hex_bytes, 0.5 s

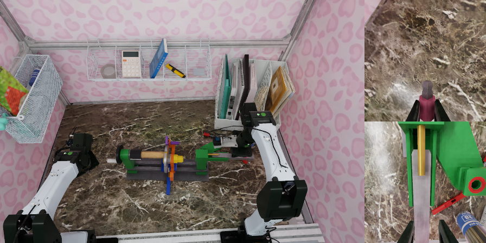R 210 794 400, -19 98 3, 3 -3 100, 31. L -418 859 367, -34 89 29, 77 9 63, 18. Camera 979, 0 82 57, 100 0 0

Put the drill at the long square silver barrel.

7FD96278D70D95BA2BAA88379B858177A8EFAB1FFF
